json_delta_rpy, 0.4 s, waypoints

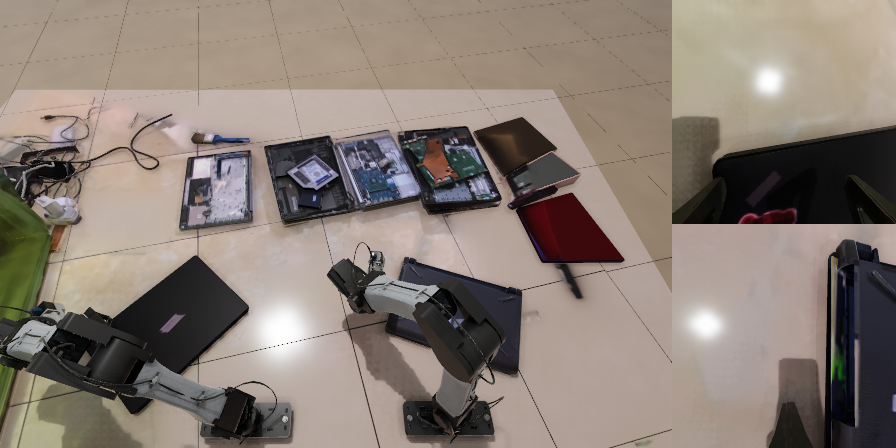R 304 -94 35, 46 -34 -82, -26 -94 24, 0. L 195 634 52, 50 5 -87, 65 -68 34, 85. Camera -99 30 948, 57 -1 -82, -1 -100 0

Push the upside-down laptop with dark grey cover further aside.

{"right": {"position": {"x": -6.3, "y": -15.4, "z": -15.5}, "rotation": {"roll": -4.0, "pitch": 1.1, "yaw": -0.6}}, "left": {"position": {"x": -17.3, "y": 2.3, "z": -18.5}, "rotation": {"roll": -0.3, "pitch": 5.5, "yaw": 1.5}, "grip": 0.93}}
